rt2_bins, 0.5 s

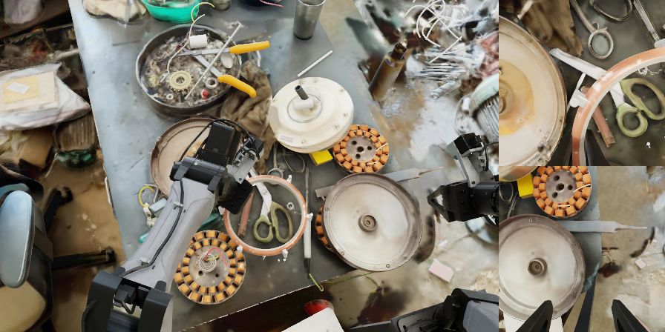R 223 -357 150, 41 15 -90, -1 -99 -17, 59. L 372 27 82, 16 -29 -94, -80 -60 5, 13. Camera 77 84 924, 37 -11 -92, -28 -96 0

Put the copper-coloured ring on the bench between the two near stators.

0 128 128 128 128 128 128 89 121 122 125 127 128 122 255
